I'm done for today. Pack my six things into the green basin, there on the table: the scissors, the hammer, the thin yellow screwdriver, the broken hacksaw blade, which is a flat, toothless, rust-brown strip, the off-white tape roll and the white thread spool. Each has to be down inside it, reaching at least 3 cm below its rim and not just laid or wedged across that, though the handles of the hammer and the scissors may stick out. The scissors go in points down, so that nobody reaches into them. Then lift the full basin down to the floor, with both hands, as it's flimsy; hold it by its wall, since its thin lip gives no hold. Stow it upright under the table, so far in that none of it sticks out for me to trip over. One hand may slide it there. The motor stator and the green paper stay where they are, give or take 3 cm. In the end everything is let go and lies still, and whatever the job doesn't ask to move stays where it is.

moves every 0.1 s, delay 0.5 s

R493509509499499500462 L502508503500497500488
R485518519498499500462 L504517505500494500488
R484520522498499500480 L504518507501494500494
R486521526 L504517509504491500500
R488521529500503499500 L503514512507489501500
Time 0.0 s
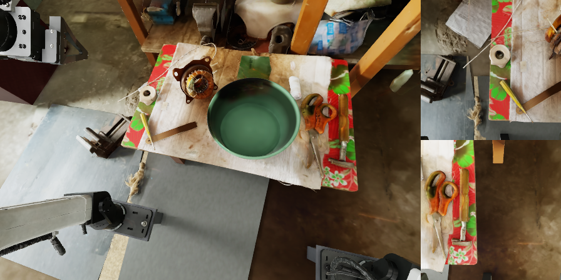C567 R596565285508588547598502481094 L422566320508589545599500483094

R485524532500502498500 L504517513507488501500
R490518527500502498500 L501510513507489501500
R491518527501503498500 L500511515508488501500
R490518529501503498500 L501513515508488501500
R484523533 L503519515507487501500
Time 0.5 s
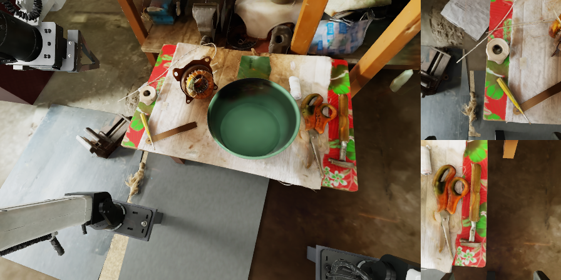C567 R587574292503590543599503486056 L424577321505591541599499490083

R489520527 L502511513507489501500
R489520527500503498500 L501510515508488501500
R488519528500503498500 L501513516508488501500
R483523533500501498500 L503520516507487501500
R487518527 L501514513506489501500
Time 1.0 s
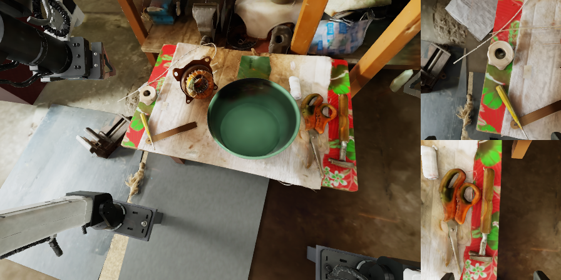C567 R580582301503591541599502488056 L426586323501591541600500499083

R488517527501502498500 L501514515506488501500
R487518528501502498500 L501518517506487501500
R483523532 L503526517505486501500
R486517528501501499500 L502521514504489501500
R487513530502502499500 L502519516505488501500
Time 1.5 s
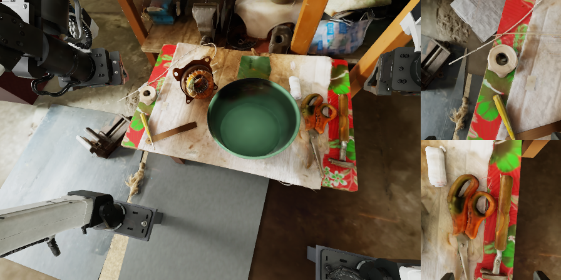C567 R573593310502593537599502490056 L428595326495590544599500511083

R486511533503502498500 L502518517506488501500
R481516538503501498500 L503525517505487502500
R484514530 L501521513504489502500
R485515529501501498500 L501520514504488502500
R485513531502501498500 L502519515505487501500
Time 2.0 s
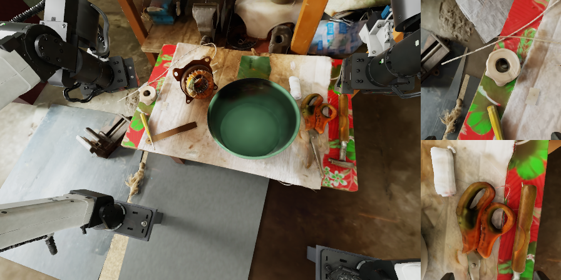C567 R567603317502595532600501491056 L429603329490589544598500521083

R482515536502501498500 L503524515505487502500
R485515528 L501521511504489502500
R487514524501501499500 L500518510504489502500
R490510521 L499513511505490502500
R490508522502501498500 L500513510504491502500
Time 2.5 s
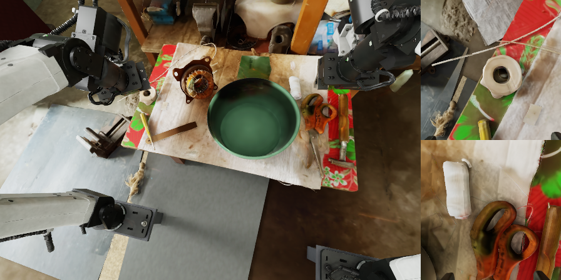C567 R560610327502595531600501493056 L431612333485588544595501532083

R490508520 L499513507503492502500
R492507517 L498511506503493503500
R494506514501501498500 L498509505503494503500
R496504513 L498509504502495503500
R496504512 L498508503502495503500
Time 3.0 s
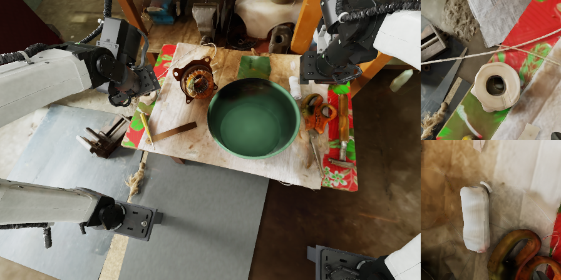C567 R553618335501595530600501495056 L433620336480588543591500542083

R495505511 L497509503502495503500
R495506511500501498500 L498509502502495503500
R496504510 L497508502501496503500
R498503508 L497505501501497503500
R499501504 L496504501501498503500
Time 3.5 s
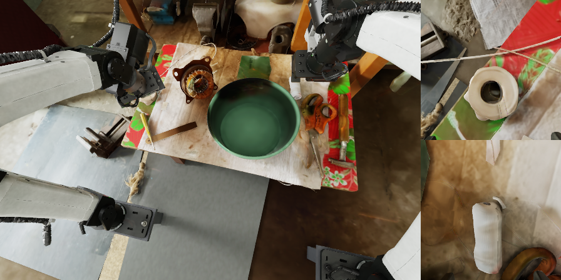C567 R551620339501595530600501495056 L434623338478587544589500546083

R500501503 L496502501501498503500
R500501503 L496503500501498503500
R500502502 L496503500501498503500
R500502501 L497503500501498503500
R500502499 L498502500
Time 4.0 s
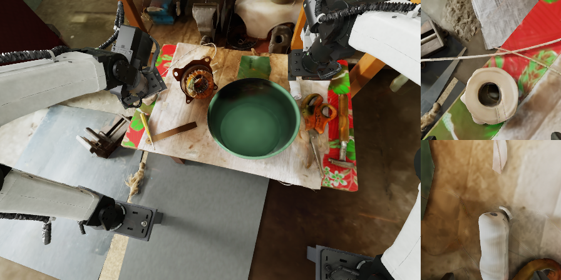C567 R550621341501595530600501496056 L434624338477587543588499547083

R501501498
R501500498
R501500498
hold
hold
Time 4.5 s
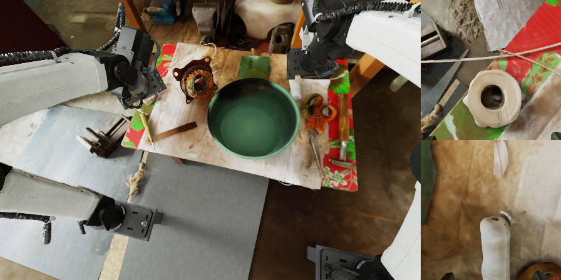C567 R549622342502595531600500495056 L433625338475586544587501549083

hold
hold
hold
R501510501500499500500 L498509504
R502518501500497500500 L496516508
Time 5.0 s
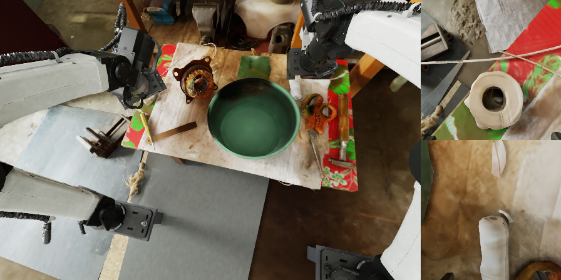C567 R550622341503595530600499494056 L433625339474586544587501549083

R502519501500497500500 L495516508
R502523503 L496514510
R501521507501497501500 L494510511
R501519508502497501500 L494510512
R501517507502497501500 L494510510
R501515506502498501500 L496509508
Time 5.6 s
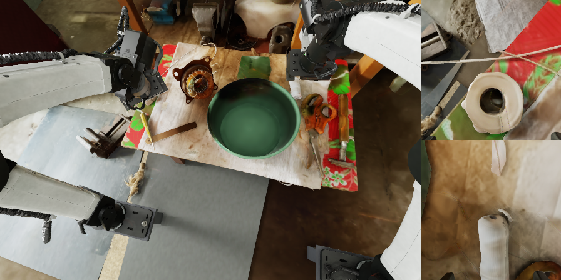C567 R550624341503596529600498495056 L433629339473586543587502549083

R501514506502498501500 L496508508
R501515506 L496508507
R502516505 L496508507
R502514504 L497507505
R502511503 L498505504
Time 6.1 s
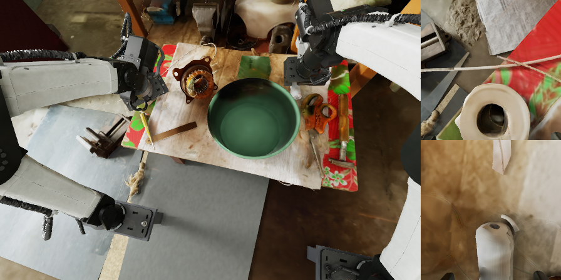C567 R550629342503596529600498495056 L431633342473586544586502550083

R502507503 L499503503
R502506502 L499502502
R502506502 L499502501498502499500
R502505501 L499502501498502499500
R502503502 L499502501
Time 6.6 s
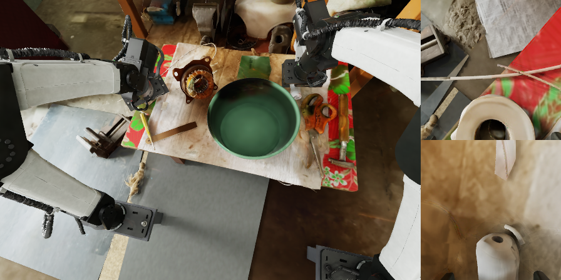C567 R549632343503596529600498495056 L431635344472585545586502550083

R501501502
hold
L501499501
R498500499 L501498501
R498500498 L501498501
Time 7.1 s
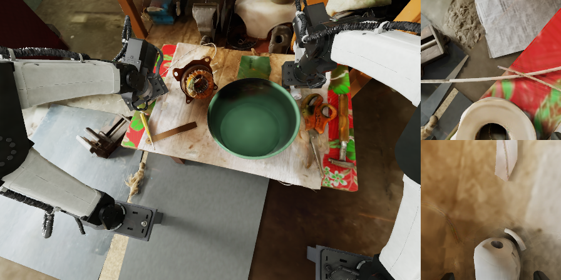C567 R550634343503595530600498497056 L430636344473586544587502549083

R499500498 L500498501
L500498501
L500498501
L500498501
L500498501
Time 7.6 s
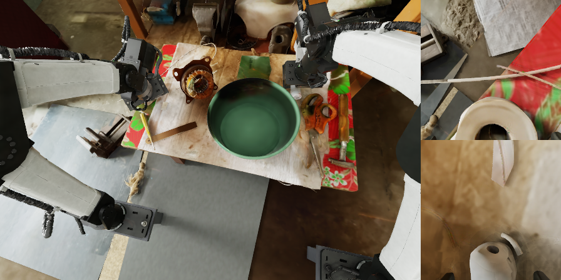C567 R550634344502595530600499497056 L430636344474586544588502548083

L500498501
L500498501
hold
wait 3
R500499500500500500460 L500500499500500500460
R500499500500500500460 L500500499500500500460
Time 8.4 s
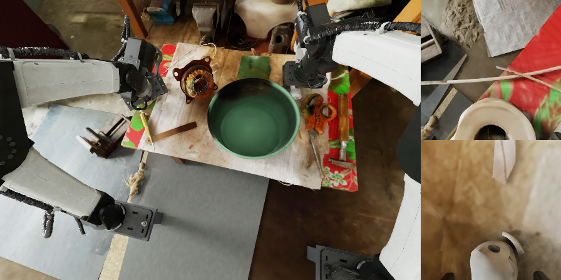C567 R550634344502595530600499497056 L430636344474586544588501548083

R500499500500500500462 L500500499500500500460
R500499500500500500470 L500500499500500500460
R500499500500500500470 L500500499500500500460
R500499500500500500470 L499500500500500500460
R500496500 L501485499500501500490
R500492500 L502470498500503499490
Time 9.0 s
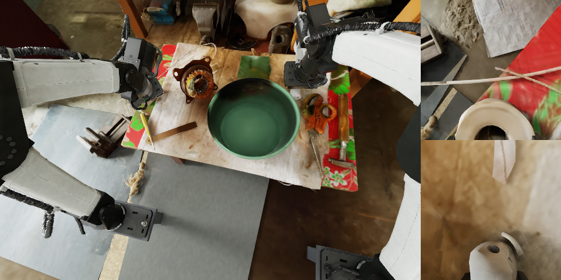C567 R550634344502595530600499497030 L430636344474586544588501548052

R500491500 L503467499500504499490
R500487500 L507456499502503499490
R500484501 L509453496502503499490
R499480501 L512451492
R499481502 L509464491
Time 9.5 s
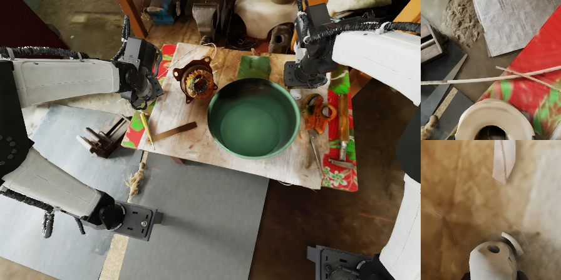C567 R550634343502595530600499497030 L430634344474587543588502548052

R499478502 L513464490500501498490
R500474502 L514464487
R500470503 L517456487501499498490
R500468503503499500490 L525454485503499497490
R500468502503498500490 L528458482503499498490
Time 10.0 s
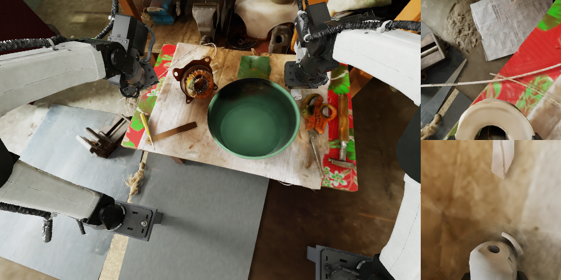C567 R550633343503596528600498497030 L433618345476586546589500546052

R501467501503497499490 L529464479501498499490
R501466501503495499490 L531474477501497499490
R501465501504494498490 L532481477501496500490
R501465501504494498490 L533489476501496500490
R501464500504494498490 L534493478502495500490
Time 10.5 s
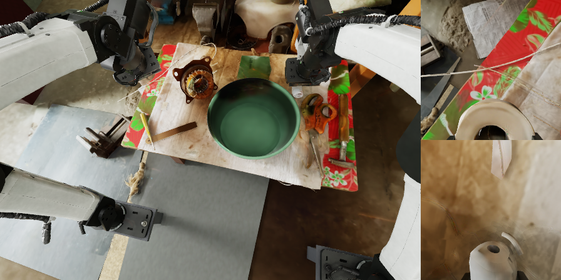C567 R550630342503596527600498497030 L443605342481586547590496543052

R501462502505493498490 L534497480502495501490
R502461502506493498490 L534501482501495501490
R501464502506495499490 L521502488501495502490
R502464501506495499490 L520501488501495502490
R502465501505494498490 L523500486502495502490
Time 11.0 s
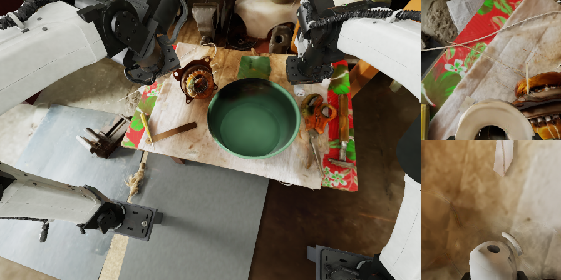C567 R551627342503597525600496503030 L460598334485586550590492542052

R502464501505494498490 L533499484502496502490
R502466502505495498490 L524500487502497502490
R502465502506495498490 L522501487501496502490
R503464501506495498490 L522501486501495503490
R503463500506494498490 L530500484502496503490
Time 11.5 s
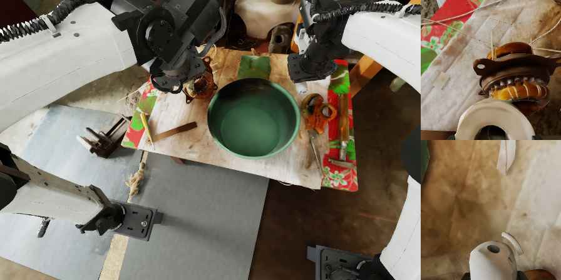C567 R551624341503597526599494510030 L474598329486585550590490543052

R503464501506495498490 L522502486502497503490
R503464501506495498490 L520506485502497504490
R503464501506495498490 L520509486502496504490
R504463501506494497490 L528510486503496503490
R504462501506494497490 L528522484501498505490
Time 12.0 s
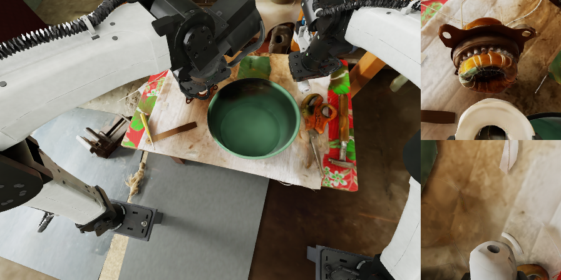C567 R551622341503596526599493515030 L487597325488585551589487544052

R504461500506494497490 L521531486500498506490
R505461499506494497490 L514537489499497508490
R505462499506494497490 L507541494499497508490
R506462499506494497490 L504544496499498508490
R506463500506494497490 L502542498499498506490
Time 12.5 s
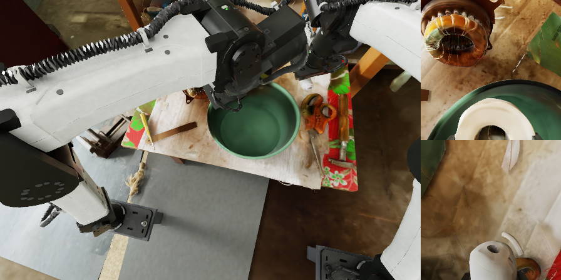C567 R551618340503596527597491521030 L500601319489585552589486543052

R506466500506495497490 L500535499500499505490
R506467500506496497490 L499534499500499505490
R506468500506497498490 L499532498500500504490
R506468500506498498490 L499531498500500504490
R506468501506498498490 L498530498500500505490
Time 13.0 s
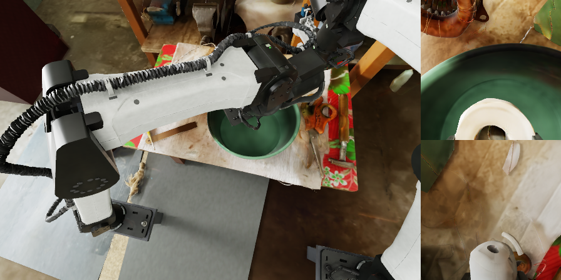C567 R551614340503596528595489528030 L504615317482586547589494546052

R506468501507498498490 L498526498500500504490
R506469501507499498490 L497524498500500504490
R506470501506499498490 L496522497500500504490
R506472501506499498490 L496521497500500505490
R506473501505499498490 L495522497499500505490
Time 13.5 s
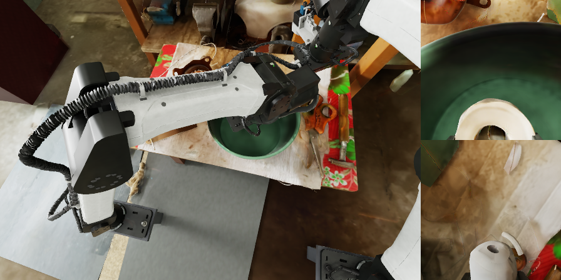C567 R551612339503596528594488532030 L505624317479586546589497546052

R506473501506499498490 L495522497499500505490
R506473501506500498490 L495519497500500504490
R506474501506500498490 L495516496500500504490
R506474501506500498490 L494514496500500504490
R506476502505500498490 L495513496500500504490
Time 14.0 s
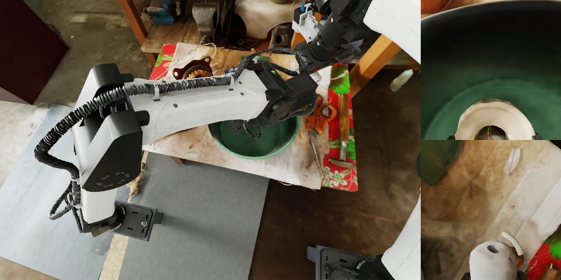C567 R551611339503596529593487533030 L505628317478586546589498546052

R505483502504501499490 L494512496500500504490
R504493501 L494512496500500505490
R502503499 L495511497500500504490
R501506499 L497507498
R500506499 L498502499
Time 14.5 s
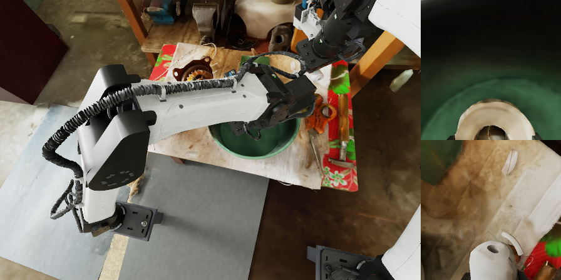C567 R552606339503595532593486534030 L505630317478586546589498546052

R499506499 L500498501
R500506499 L500497502
R500506499 L500498501
R499506499 L500498501
R499506499
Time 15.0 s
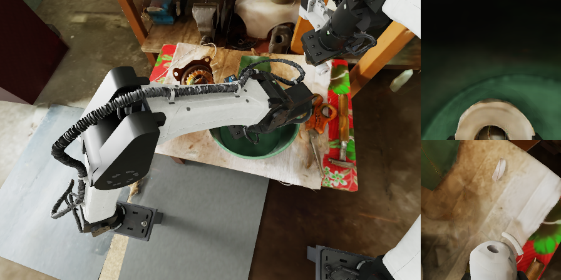C567 R553603340504594535593484533030 L504633316475586545589502546052

R499505500
R499504500
R499503501
R499503501
R499502501
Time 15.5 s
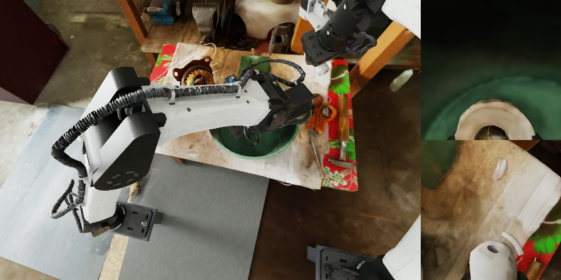C567 R553603340504594534593484533030 L504633316475585546589502546052

R499502501
R499502501
R499502501
R499502501
R499502501
R499502501
R499502501 L501499500500500500516
R499502501 L501499500500500500516
R500502501 L501499500500500500515
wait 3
L501484500500500499500
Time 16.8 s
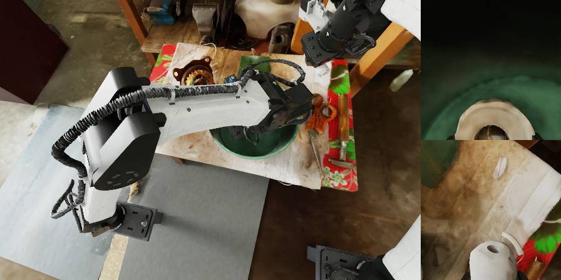C567 R553604339504594534593484533030 L504633316475585546589502546067

L501469500501500498500
L499468500
L495459498501500499500
L493450497501500499500
L494441497502500498500
R492500496501497499490 L484439496502500497500
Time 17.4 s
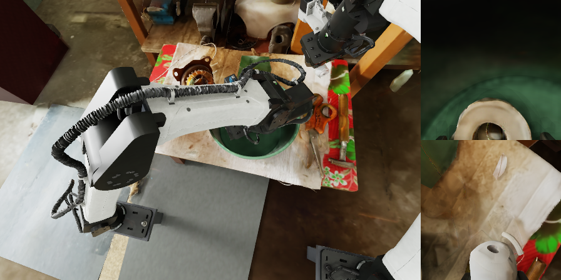C567 R553604340504594533593484533030 L505631317476585546589500546067

R484501491501495498490 L472443494
R482502489501494497490 L467454493499500500500
R475498485503491496490 L458472492497501502500
R471491484506490496490 L448490492495501504500
R471485483508489496490 L442499493493501505500
